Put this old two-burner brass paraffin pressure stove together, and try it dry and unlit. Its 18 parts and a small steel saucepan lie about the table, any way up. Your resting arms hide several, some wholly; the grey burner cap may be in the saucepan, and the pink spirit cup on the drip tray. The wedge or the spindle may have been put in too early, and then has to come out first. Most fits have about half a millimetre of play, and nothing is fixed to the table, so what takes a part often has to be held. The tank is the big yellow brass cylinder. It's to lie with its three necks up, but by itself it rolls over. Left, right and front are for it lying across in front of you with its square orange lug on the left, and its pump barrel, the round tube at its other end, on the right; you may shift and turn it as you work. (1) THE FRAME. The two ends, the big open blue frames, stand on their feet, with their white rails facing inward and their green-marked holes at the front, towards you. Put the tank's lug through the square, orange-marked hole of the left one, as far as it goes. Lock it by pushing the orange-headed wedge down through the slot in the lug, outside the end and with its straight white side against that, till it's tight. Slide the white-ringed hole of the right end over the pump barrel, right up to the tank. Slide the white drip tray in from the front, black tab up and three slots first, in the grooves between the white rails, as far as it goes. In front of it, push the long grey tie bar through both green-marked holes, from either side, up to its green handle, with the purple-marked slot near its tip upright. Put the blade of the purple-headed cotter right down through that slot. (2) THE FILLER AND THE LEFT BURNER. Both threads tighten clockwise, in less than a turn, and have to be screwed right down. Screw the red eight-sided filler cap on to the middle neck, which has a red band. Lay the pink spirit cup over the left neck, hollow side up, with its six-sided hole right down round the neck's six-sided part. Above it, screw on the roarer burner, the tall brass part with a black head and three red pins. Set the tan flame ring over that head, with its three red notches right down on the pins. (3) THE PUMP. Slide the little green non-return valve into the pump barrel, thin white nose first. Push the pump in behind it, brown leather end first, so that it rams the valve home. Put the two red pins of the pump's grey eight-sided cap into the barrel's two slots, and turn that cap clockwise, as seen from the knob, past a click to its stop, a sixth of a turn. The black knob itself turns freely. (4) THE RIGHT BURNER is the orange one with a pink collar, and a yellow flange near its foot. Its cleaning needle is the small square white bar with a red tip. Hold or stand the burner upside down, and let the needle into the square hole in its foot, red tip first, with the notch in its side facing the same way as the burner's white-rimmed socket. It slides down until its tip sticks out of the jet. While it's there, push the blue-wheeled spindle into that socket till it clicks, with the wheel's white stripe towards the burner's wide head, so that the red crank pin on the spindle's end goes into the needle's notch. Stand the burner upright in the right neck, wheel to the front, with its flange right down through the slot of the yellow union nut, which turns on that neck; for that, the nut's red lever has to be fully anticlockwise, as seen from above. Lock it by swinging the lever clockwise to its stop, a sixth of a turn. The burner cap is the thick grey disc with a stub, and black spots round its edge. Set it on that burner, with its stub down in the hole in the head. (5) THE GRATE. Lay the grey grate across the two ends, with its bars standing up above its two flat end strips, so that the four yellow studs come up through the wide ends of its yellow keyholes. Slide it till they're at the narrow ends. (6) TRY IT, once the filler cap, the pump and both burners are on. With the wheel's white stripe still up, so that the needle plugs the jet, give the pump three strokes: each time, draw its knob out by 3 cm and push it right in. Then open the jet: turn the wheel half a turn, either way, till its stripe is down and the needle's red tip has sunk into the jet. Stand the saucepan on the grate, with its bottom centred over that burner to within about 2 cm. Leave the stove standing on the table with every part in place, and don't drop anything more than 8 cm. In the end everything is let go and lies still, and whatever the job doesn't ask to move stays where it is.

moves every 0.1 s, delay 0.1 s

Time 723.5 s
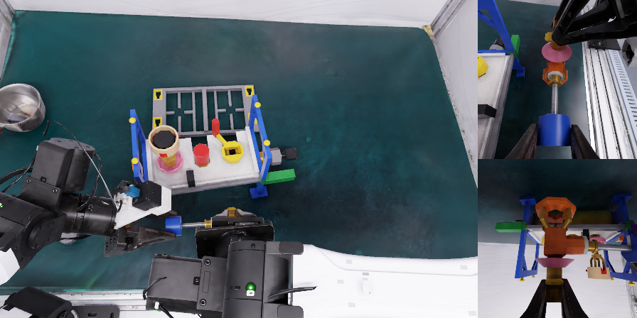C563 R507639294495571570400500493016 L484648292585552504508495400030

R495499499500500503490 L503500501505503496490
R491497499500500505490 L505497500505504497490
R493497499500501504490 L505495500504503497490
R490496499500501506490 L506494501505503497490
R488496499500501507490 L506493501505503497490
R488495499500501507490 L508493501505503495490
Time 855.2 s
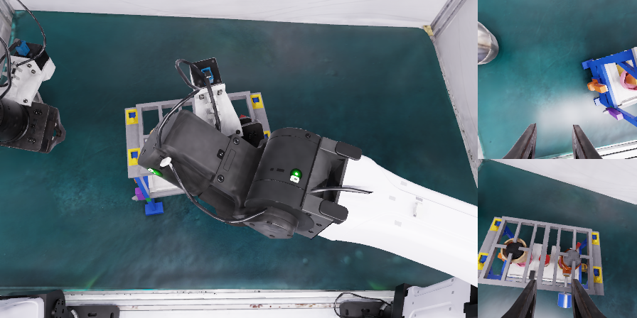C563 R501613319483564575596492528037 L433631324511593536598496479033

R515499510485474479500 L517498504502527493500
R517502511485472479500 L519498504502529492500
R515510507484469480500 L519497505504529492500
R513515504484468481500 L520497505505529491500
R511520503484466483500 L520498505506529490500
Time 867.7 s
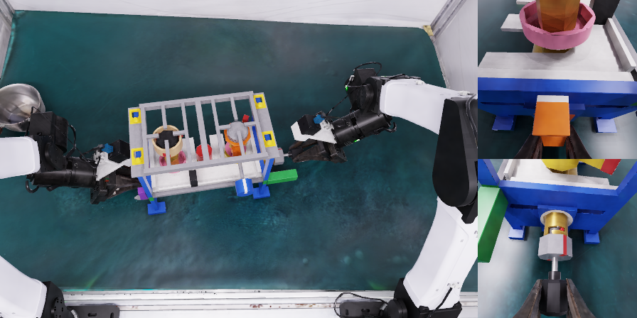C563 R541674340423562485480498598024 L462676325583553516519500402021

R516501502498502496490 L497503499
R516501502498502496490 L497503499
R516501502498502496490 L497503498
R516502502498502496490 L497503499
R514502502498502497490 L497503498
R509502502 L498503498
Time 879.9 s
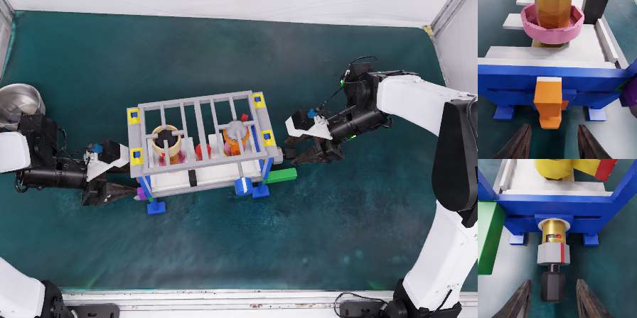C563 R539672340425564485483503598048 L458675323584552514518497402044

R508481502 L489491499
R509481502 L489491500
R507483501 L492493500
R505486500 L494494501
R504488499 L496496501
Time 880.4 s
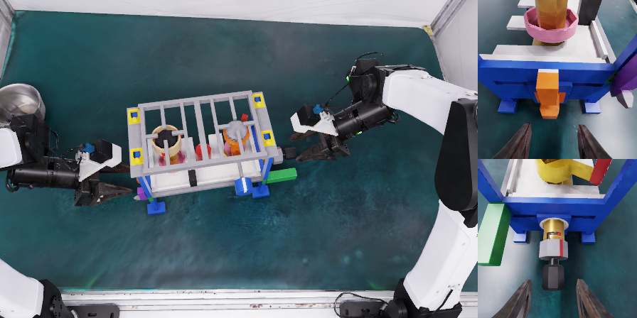C563 R541669340425564485483503598048 L456673322584552513517497402044

R503489500 L495496503
R503489501 L495496503
R503489501 L495496503
R503490501 L496497503
R502494501 L499497502
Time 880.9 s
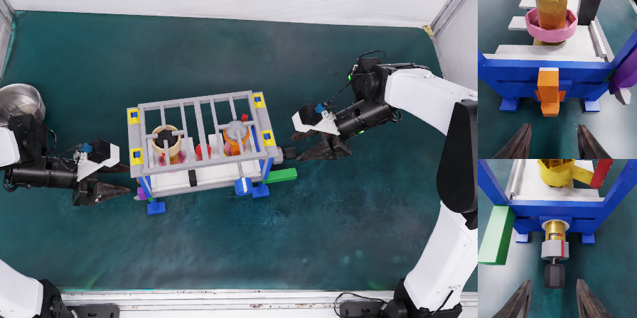C563 R541667340425564485482502598048 L455673322584552514517498402044

R501498500 L500498501
hold
hold
hold
hold
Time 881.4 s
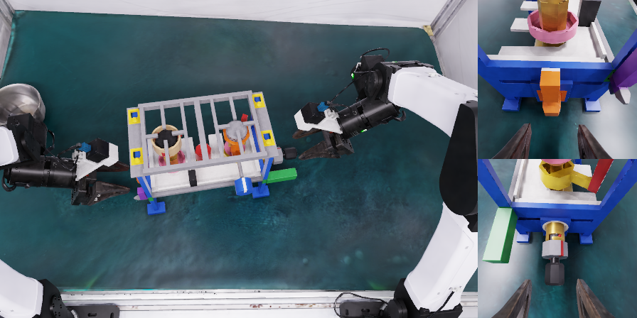C563 R542666340425564486482501598048 L455672323585551514518498402044

R495478496506501496500
R490456490513503491500
R488437484518506488500
R485431479520507486500
R490441478518512487496
R495452477516515487500
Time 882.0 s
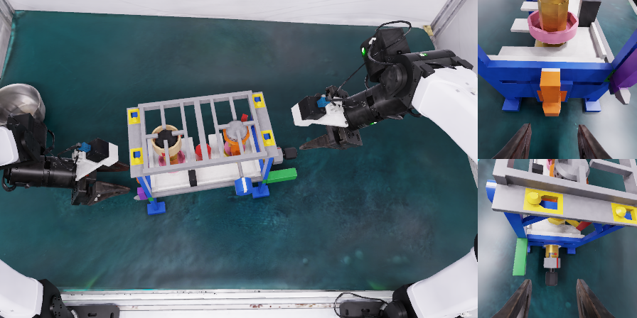C563 R538642335430572503484479596048 L455672323585551514518498402044

R500458475515519489500
R503458475516521491500
R508462475515524495500
R511465477515526497500
R516472480514529500500
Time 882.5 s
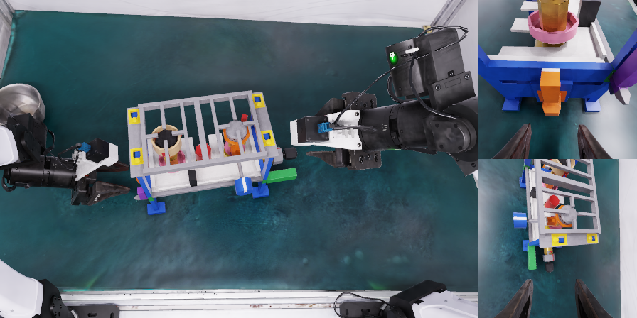C563 R537620319440574532496457590045 L455672323585551514518498402044

R518476483514530502500
R522485487513532504500
R523490491513533505500
R521505498513534505500
R518515503515534505500
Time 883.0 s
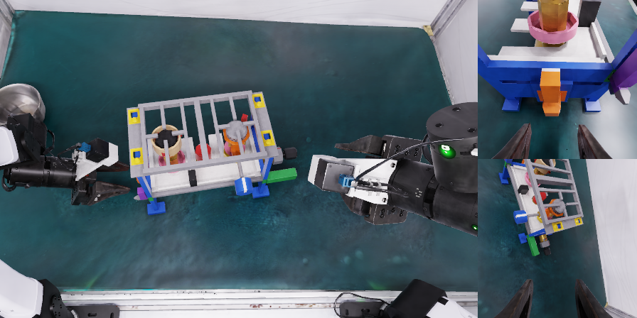C563 R543612304451565558519443580045 L455672323585551514518498402044

R507525509516530505500
R497527513518527506500
R490524515520524509500
R491508515518520511500
R485504514518517515500
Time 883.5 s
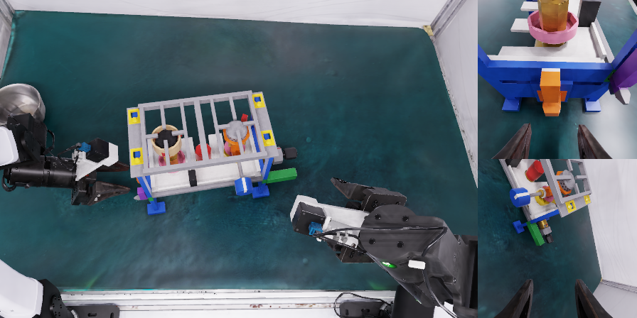C563 R544628300467558574528431567045 L455672323585551514518498402044

R477504511519514518500
R469516505519512518500
R475509505515510516500
R471501507515513521500
R466498508517515525500
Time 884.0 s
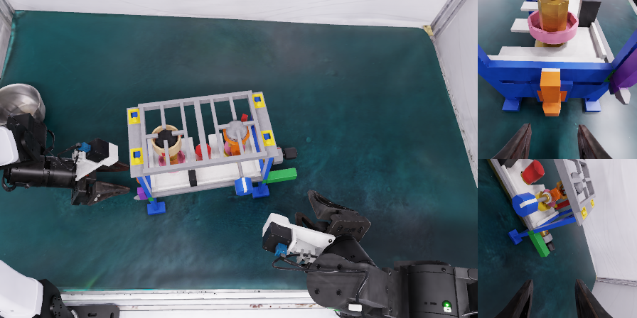C563 R537639300471545585536423553045 L455672323585551514518498402044

R466500506516513525500
R465504508516516524500
R466499511516518525500
R467493511515517526500
R473494510513516524500
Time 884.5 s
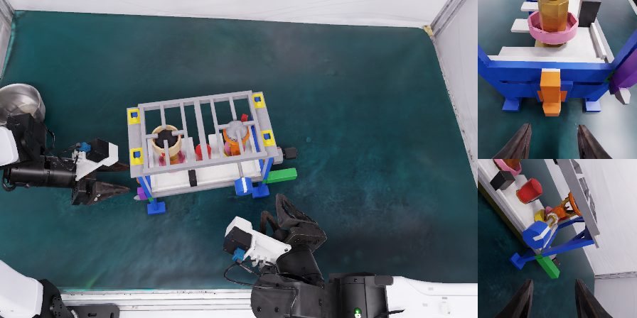C563 R524647302478529593548420536045 L455672323585551514518498402044

R478489509512514524500
R481489508511513522500
R486492506509511519500
R490493505508510516500
R493493505507510515500
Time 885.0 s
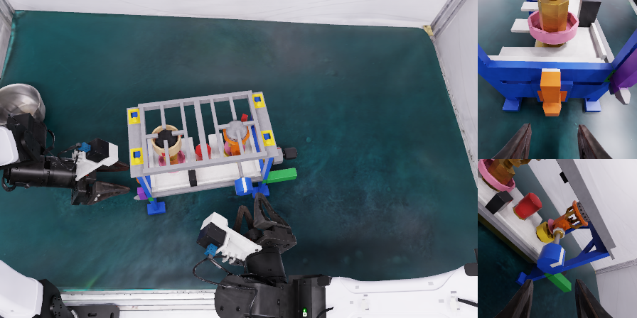C563 R516650305485518597559423523045 L455672323585551514518499402044

R494494505507509513500
R495495504506509512500
R496496504506508511500
R496496504506508510500
R499496503505507509500
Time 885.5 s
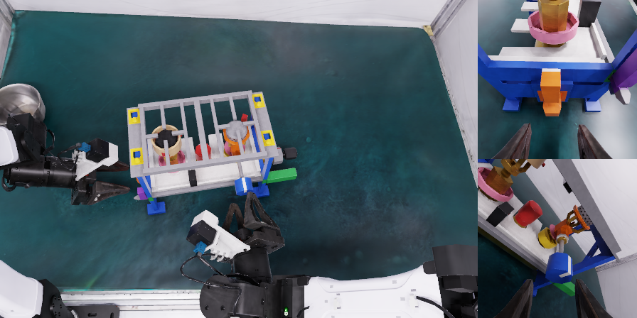C563 R513652306489514598564425518045 L455672323585551514518499402044

R501495502505506508500
R503493502504505509500
R503494501504505508500
R504495501504505507500
R504496501504505506500
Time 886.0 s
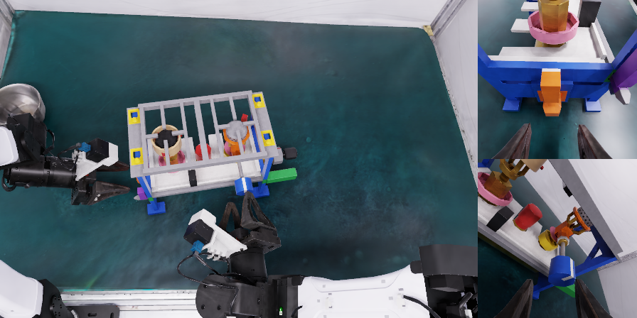C563 R512651306490512599566427516045 L455672323585551514518499402044

R503496501503504506500
R502497501502503504500
R502498500501502503500
hold
hold
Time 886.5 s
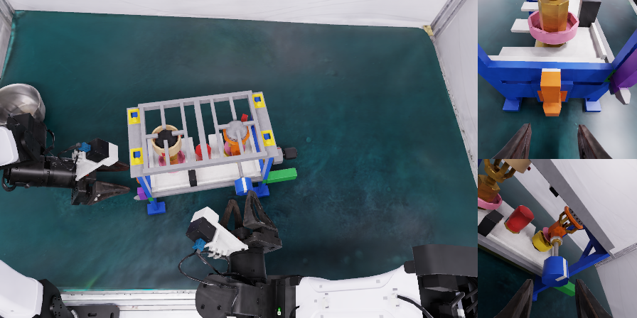C563 R513650306494509599570430511045 L455672323585551514518499402044

hold
hold
hold
hold
hold
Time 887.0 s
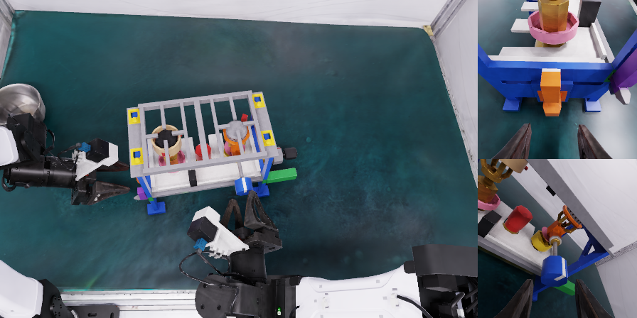C563 R513650306494508599571431510045 L455672323585551514518499402044

hold
hold
hold
hold
R499501507
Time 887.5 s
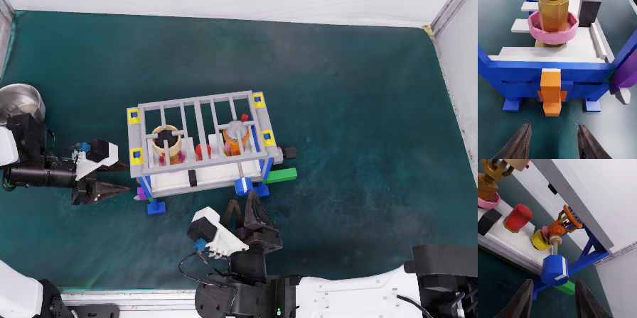C563 R513650306494509599570430510045 L455672323585551514518499402044

R499501512500499499500
R499501515
R500502513
R500501507
R500501506
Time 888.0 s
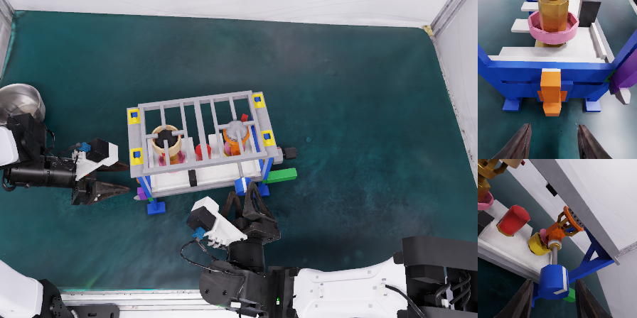C563 R513651311495509600570429509045 L455672323585551514518499402044

R500502506
R501503508
R501503507
R501503505
R500502504
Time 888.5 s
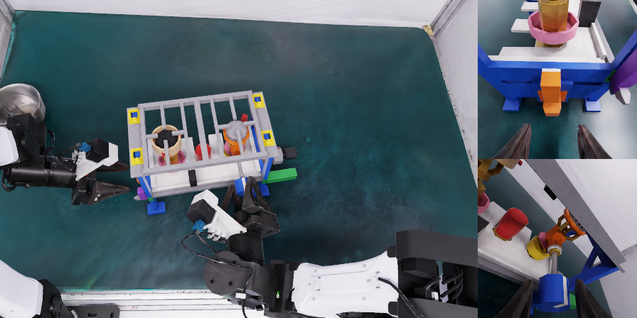C563 R513650313495509600570429510045 L455672323585551514518499402044

R501503503
R501503502
R502503501
R502503500
R502503500
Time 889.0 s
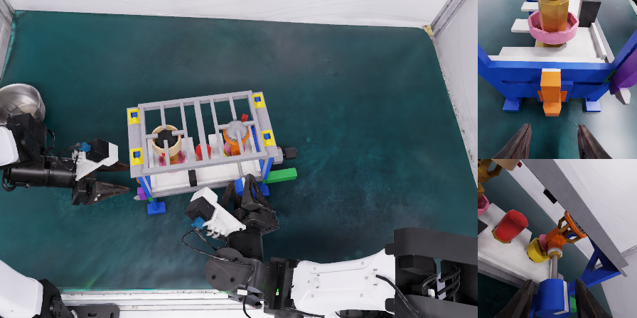C563 R512650314495509599570429510045 L455672323585551514518499402044

R502503500500499499492
R502502500500499499492
hold
hold
hold
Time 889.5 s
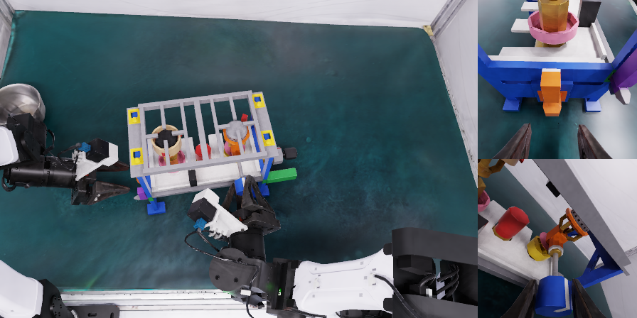C563 R513651314494509599569429511038 L455672323585551514518499402044

hold
R500500500500500500463
R500500500500500500463
R500500500500500500470
R500500500500500500470
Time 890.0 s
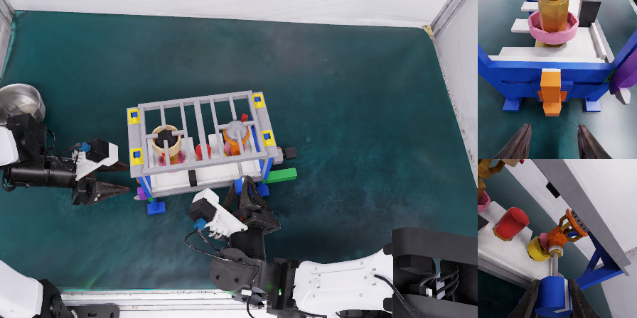C563 R513651314493509599569429511031 L455672323585551514518499402044

R500500500500500500470
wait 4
R500500500499500507490
R499500500497499515490
R499500500496499522490
R499500500495499525490
R499500500495499527490
R499500500494498528490
